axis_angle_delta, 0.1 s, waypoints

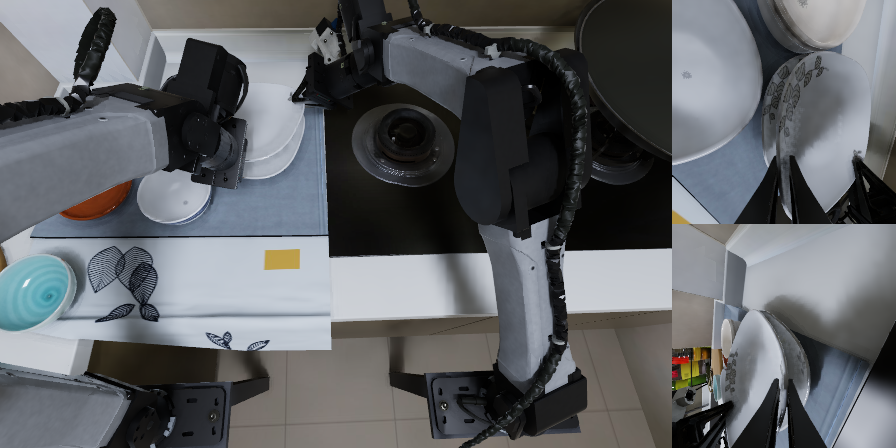R 520 41 68, 22 73 -65, 22 -68 -70, 10. L 384 153 75, 46 6 -89, 87 -21 44, 12. Camera 61 -1 543, 39 -3 -92, -4 -100 2

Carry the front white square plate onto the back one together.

right position: -0.2 0.3 0.2; rotation: -0.18 -0.92 0.34 1.7; gripper: 0.0
left position: -0.4 0.0 0.0; rotation: 0.37 0.55 -0.75 1.4; gripper: 0.0
